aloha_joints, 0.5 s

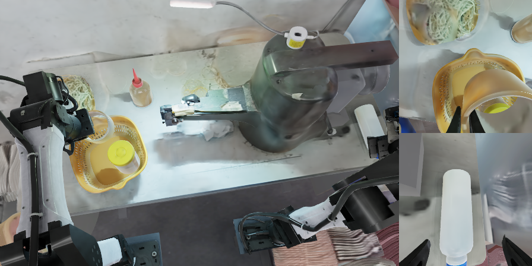R joints -72 99 59 -16 -31 -67, 206 -586 87, 64 -31 -70, -6 -93 36, 86. L joints 9 85 77 -64 2 -3, 322 269 176, 32 3 -95, 20 -98 3, 8. Camera -18 17 874, 38 -7 -92, -16 -99 1
[0.160, 1.487, 1.347, -1.110, 0.027, -0.046, 0.09, -1.265, 1.728, 1.029, -0.276, -0.534, -1.166, 0.94]

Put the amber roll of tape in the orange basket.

[0.183, 1.467, 1.207, -0.978, 0.022, 0.043, 0.00, -1.265, 1.728, 1.029, -0.276, -0.534, -1.166, 0.94]
